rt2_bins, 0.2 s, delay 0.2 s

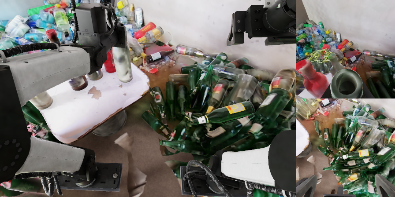R 276 -239 590, 49 1 -87, 3 -100 0, 94. L 438 130 523, 96 -14 -26, -14 -99 0, 33. Camera -83 -1 832, 58 3 -81, 4 -100 -1

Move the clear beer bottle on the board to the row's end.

0 128 128 128 128 128 128 0 111 130 130 115 137 127 255
